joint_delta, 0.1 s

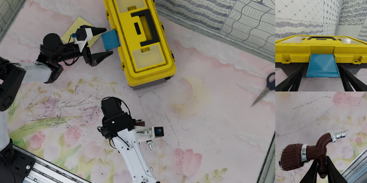R joints 48 106 81 -69 9 108, 237 -79 89, 6 -16 -99, -86 -51 3, 20. L joints -4 122 57 64 44 1, 504 148 140, 66 -75 -2, -75 -66 2, 87. Camera 132 -153 1199, 23 11 -97, 42 -91 0

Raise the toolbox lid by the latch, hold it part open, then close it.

R501501497502498500480 L500500499504501499500
